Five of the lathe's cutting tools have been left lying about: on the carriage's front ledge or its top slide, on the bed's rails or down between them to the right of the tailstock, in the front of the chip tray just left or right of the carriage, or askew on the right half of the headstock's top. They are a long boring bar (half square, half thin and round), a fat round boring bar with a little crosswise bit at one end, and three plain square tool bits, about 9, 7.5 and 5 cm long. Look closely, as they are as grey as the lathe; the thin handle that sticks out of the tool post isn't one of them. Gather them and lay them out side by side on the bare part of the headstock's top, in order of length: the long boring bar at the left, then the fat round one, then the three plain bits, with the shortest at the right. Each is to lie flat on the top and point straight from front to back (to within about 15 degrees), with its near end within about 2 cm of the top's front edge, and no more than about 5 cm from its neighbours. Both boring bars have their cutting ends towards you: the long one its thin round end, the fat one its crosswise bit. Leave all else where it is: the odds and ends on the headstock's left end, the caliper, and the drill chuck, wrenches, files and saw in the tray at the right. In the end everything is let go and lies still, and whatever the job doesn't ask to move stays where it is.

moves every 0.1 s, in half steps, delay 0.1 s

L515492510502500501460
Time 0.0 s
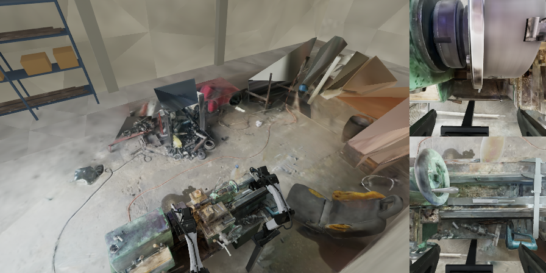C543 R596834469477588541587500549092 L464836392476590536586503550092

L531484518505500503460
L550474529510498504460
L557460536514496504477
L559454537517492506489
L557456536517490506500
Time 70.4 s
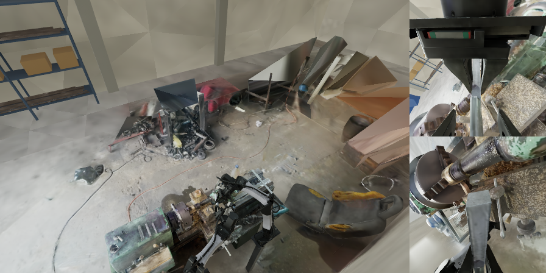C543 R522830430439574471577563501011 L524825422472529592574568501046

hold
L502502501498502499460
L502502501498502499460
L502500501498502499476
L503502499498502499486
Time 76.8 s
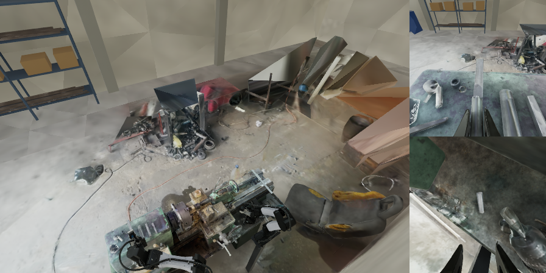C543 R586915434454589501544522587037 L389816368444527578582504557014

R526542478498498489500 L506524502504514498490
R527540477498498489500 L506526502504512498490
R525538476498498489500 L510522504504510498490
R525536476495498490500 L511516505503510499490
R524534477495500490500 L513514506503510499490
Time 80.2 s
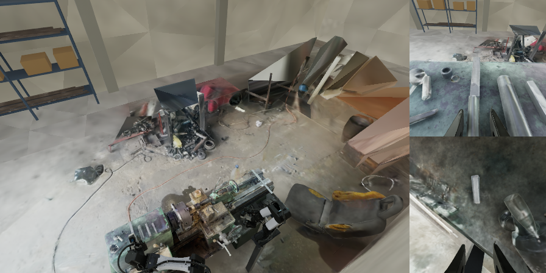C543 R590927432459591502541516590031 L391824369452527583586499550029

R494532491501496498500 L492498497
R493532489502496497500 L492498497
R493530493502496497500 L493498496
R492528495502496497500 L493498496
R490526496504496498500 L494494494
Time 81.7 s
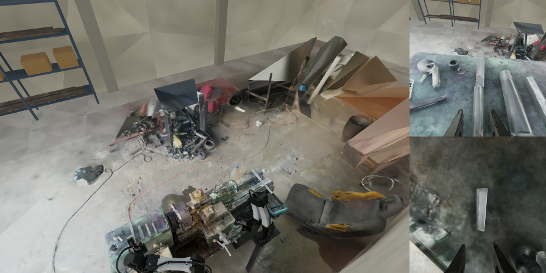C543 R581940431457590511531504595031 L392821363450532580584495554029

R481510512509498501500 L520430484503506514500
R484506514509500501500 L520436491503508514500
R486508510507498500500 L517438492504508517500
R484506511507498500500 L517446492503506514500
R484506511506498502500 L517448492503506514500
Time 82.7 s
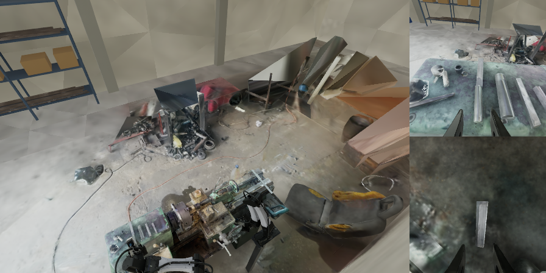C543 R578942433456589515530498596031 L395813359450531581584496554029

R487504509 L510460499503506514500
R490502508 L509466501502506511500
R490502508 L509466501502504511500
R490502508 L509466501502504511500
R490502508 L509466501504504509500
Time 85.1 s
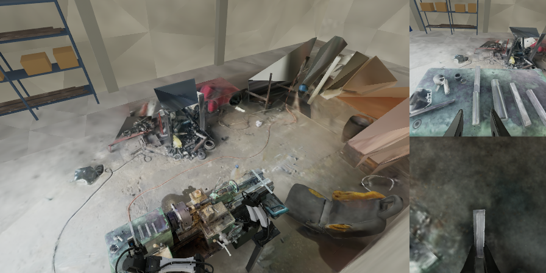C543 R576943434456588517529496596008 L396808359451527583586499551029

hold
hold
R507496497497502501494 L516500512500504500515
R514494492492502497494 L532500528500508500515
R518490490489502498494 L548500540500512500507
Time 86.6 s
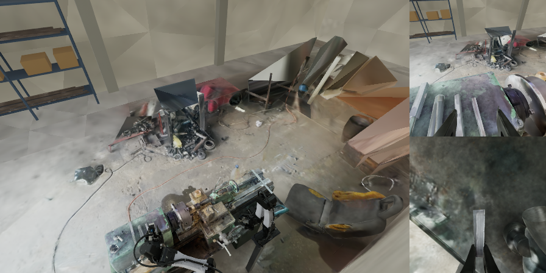C543 R588936431461592503537513592008 L424805379473524593596505526043

R502468504500492512494 L563530542498520489500
R498464511501490513494 L563530542496520491500
R494460517505490515494 L564532541496520488500
R491456522506490516494 L564534538495520490500
R489454524506490516494 L565536536495520490500
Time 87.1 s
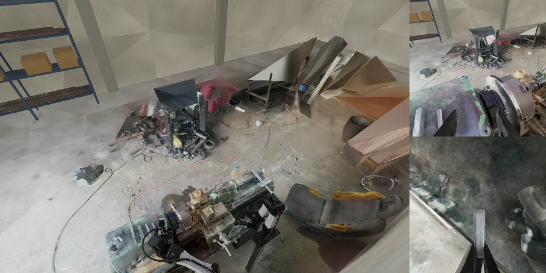C543 R592930430460591498536518592008 L439806387488524596599505511043

R487450527508490514494 L565536536495520490500
R486446529509490515494 L566536535495520490500
R484438533511488516494 L564534533494522491500
R483432534511488516494 L563536531494522491500
R478420538514486516494 L563536531494522491500
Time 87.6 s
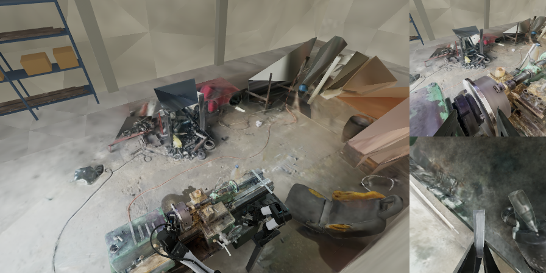C543 R592921431457590495532521592008 L454808394504525597600505495043

R476410542515486517494 L564538529494522491500
R478432538516488515494 L541532521493514493500
R476432537516488515494 L539534520493512493500
R478424527510488514494 L545534522493514493500
R477426528512490515494 L542534520493514493500
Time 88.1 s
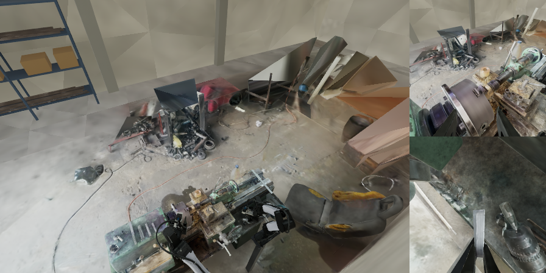C543 R591907434454589494526520595008 L466811398517525595598505481043

R472420530515486517494 L539532517493512493500
R469416518514484516494 L539534517493512493500
R466406516513480517494 L545536519491514492500
R459402512513476520494 L546536517490514494500
R455404504512472522494 L543536518490514494500
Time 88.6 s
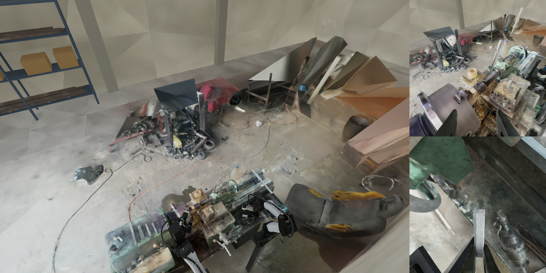C543 R587891436450586494517517597008 L475813401527526593596504471043

R449406498512470522494 L543536518492514495500
R458428502512478519494 L531532515492510495500
R454430497509476520494 L532534513492510495500
R452426491506474520494 L537532512492512495500
R441414489507470523494 L545536514492514495500
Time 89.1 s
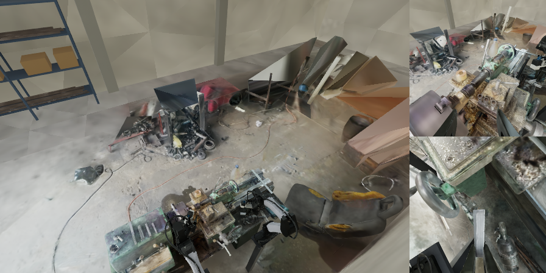C543 R581878433445583488501514599008 L483814403536526590592504462043

R451432495505476522494 L533532511492510495500
R450436490503476521494 L533534511489510495500
R444434484502474520494 L537534512490512496500
R435422480501470522494 L545536514490514496500
R448436488500478519494 L532536513489510495500
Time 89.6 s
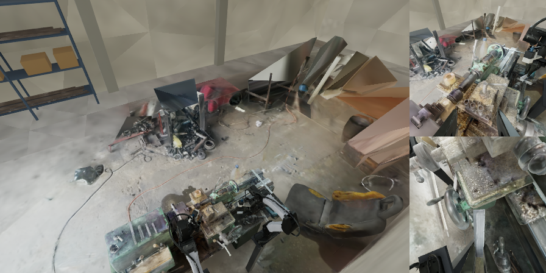C543 R572865430441578480483512598008 L492816404544526586588505453043

R446440487500478519494 L532538513489510495500
R440438483500474519494 L536540514488510497500
R428428478499470521494 L544544516488514497500
R443442485497478519494 L533540516488510497500
R441444484497478519494 L536544518486510496500
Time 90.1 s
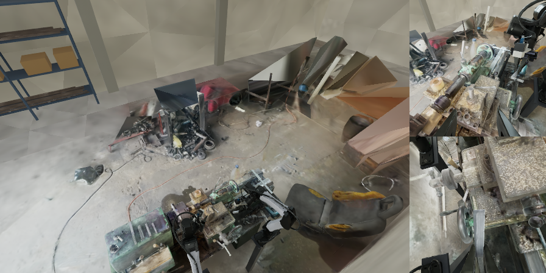C543 R562855426439574471467509594008 L500817405552526582584505446043

R437442479497476519494 L544544516486512496500
R433440479497474519494 L547546516486512496500
R436444478497476519494 L555548518487514499500
R436446478497478519494 L564550519487518499500
R440450479497480517494 L567554521484518499500
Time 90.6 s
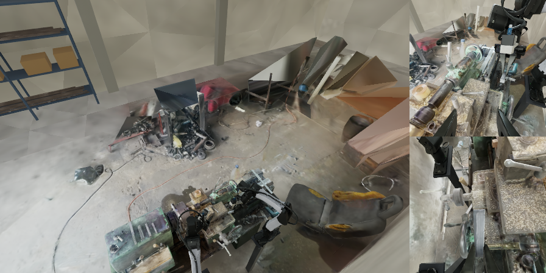C543 R551846422439570462452507588008 L511819407561526575577505436043

R446454480497482517494 L567556521484516499500
R453460484496484514494 L560554521486514500500
R459466486496486514494 L553552522486512500500
R464470486495488511494 L542552520486508500500
R467472489495488511494 L538550519486508500500
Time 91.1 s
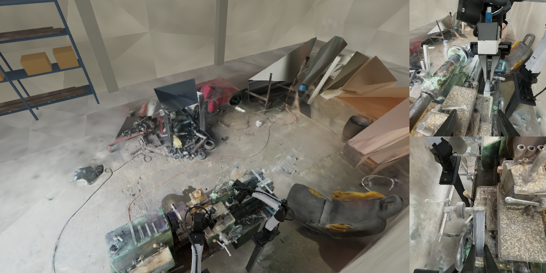C543 R544841419440567456444504583008 L523823410569528567569504428043

R470474491497490512494 L533546516487506501500
R473476490495492511494 L530546516487504501500
R473476490498492511494 L527542517487504501500
R472476492497492512494 L523542517487502501500
R471478493496492510494 L521540516488502500500
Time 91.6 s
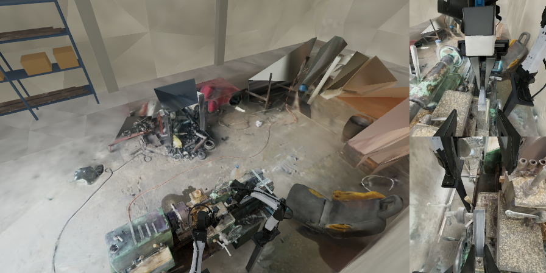C543 R541839417440565454441503580008 L528826412571529564566502425043

R471478493496492510494 L519534515490502501500
R475480494496492510494 L520536513490502501500
R483484497496494510494 L519538515489502502500
R486486496496496510494 L519536515490502501500
R488486497496496507494 L518536516490502501500
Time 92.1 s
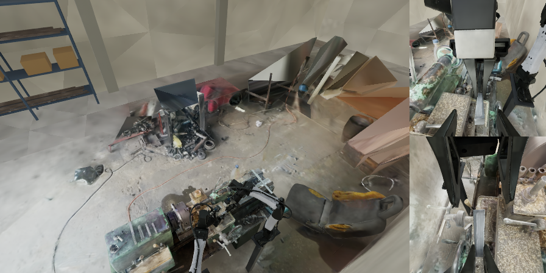C543 R539838417440564452439502579008 L530827414572529563565503424043

R488488497496496507494 L516532512490502501500
R487486499497496508494 L512532507490502501500
R489490498497496508494 L510528506490500501500
R491492499498498506494 L508526505492500502500
R496496500 L508526505492500502500
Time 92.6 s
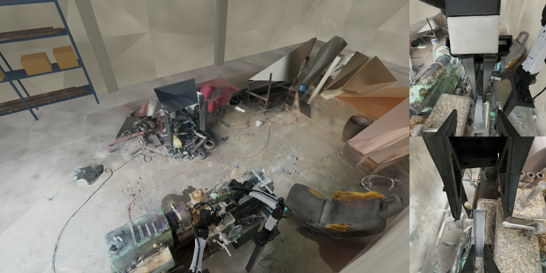C543 R538836417439562451438502579008 L531828415572529563565502424043

L508526505492502502500
L507524504492500502500
L503518502494500501500
L503510499
L501510498
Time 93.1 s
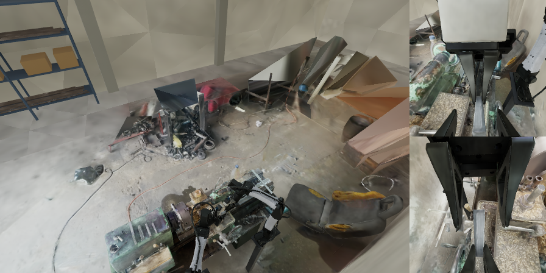C543 R538836417439561450438502578008 L532830416572531562565501424043

L501508498
L498508499
L500506500
L501504498
hold
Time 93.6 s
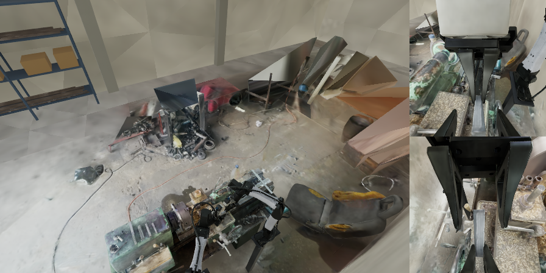C543 R538836417439561450438502578008 L532831416572532562565500424043

hold
hold
hold
L500500500500500500460
L500500500500500500460
L500500500500500500479
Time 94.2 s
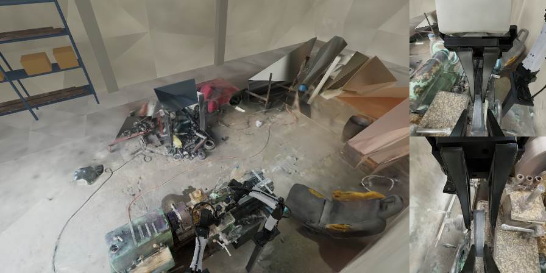C543 R537836417439561450438501578008 L532831416572532561565500424011

L497500501500500500490
L497500501500500500490
L497500501500500500490
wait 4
R500500500501500498528
R500500500501500498528
R500500500500500500518
L503494499
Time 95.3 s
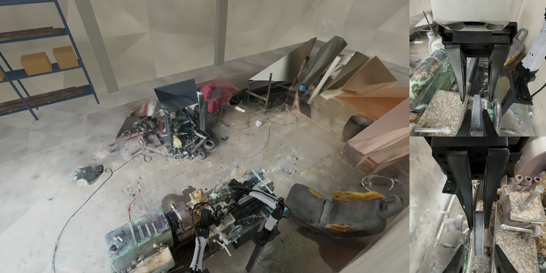C543 R537836417438561451438501578034 L532831416572533561565499424011

L503494499
L500496500
R512500510499504497500 L484498488503496499490
R523498519500510496500 L468500475503492499490
R532494528502516497500 L446492466506486499490
R539488536505522496500 L431474463511480498490
R546484536506528494500 L426464467514476497490
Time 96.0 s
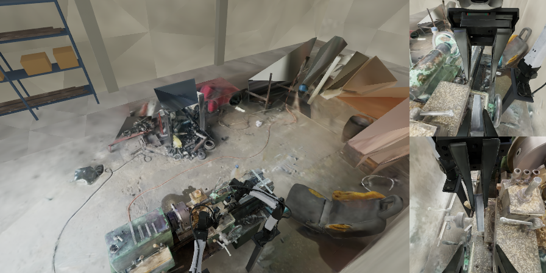C543 R541836420438563453442503582034 L525833412568533566570499428011

R546486536505532492500 L424464471511474498490
R544492535503536488500 L422466477511472498490
R543496532500540486500 L423466480511470498490
R542500531498542485500 L422466481510470495490
R543502530497544482500 L421466483510468495490
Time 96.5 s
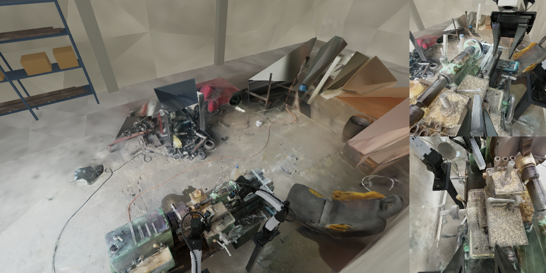C543 R548832426432567468459502591034 L508826407554526580583504444011

R541506528496544481500 L420468485509466496490
R538508529496546481500 L422470484509468496490
R538508529496546483500 L419470486509466496490
R539510527496546483500 L417472485509464496490
R539510527496548483500 L419472486509466496490
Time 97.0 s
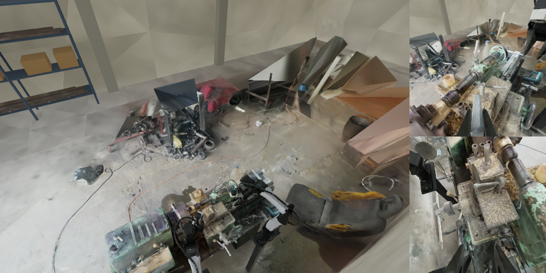C543 R554831429432572484483505598034 L491820405534520592593505465011

R538512529496548483500 L417472485511464498490
R538514529496548483500 L417470485510464499490
R541514528495548485500 L418470484510464499490
R541516528495550485500 L416468483512464500490
R542516527495550485500 L416464480513462501490
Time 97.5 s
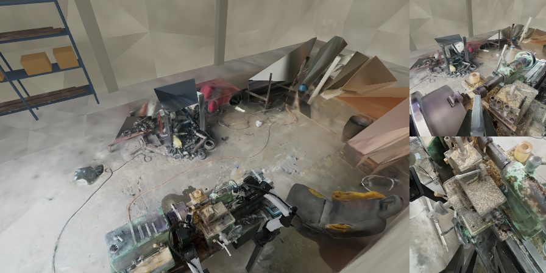C543 R559830433436577500508507599034 L474817402512515598599505487011

R542516527495550485500 L416466475512462500490
R542516527495550485500 L417468474512462500490
R542516527497548486500 L416468473512464500490
R542516527499548487500 L417470471512464500490
R543516525499548487500 L417476471510464499490
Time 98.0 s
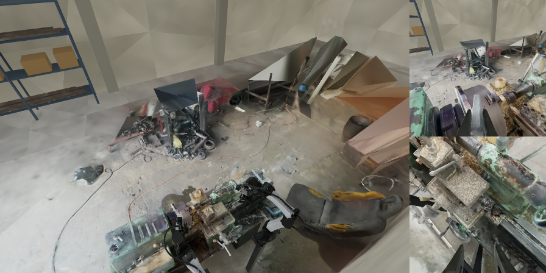C543 R565831437443581514534507594034 L457812397488509599599506512011

R544516523499550487500 L417478471510464499490
R543518522499550487500 L416484468508462498490
R543516522500550488500 L415492465508462498490
R543518525499548490500 L419502468507464497490
R542516524499546490500 L425510469505466496490
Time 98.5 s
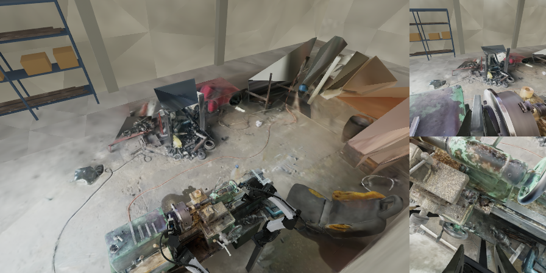C543 R571832440453584527558506582034 L441809391466503594594505534011

R539516520501542491500 L439518473503472495490
R538514519501538491500 L448520474503476495490
R534514517503534492500 L459524479502480497490
R533512516503532492500 L469518482504482498490
R529512514504528493500 L478518486501486498490
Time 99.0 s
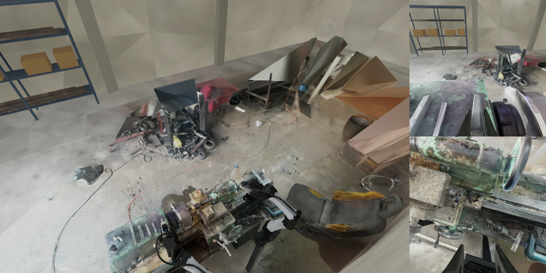C543 R575834442462586534572504569034 L432816388455505589589502545011

R527510513504526493500 L482516487501486498490
R527510513503524495500 L487510487502488501490
R527512513502524494500 L489506488503490502490
R527512510502524494500 L493502489503492502490
R527512510503524492500 L495502490503492502490
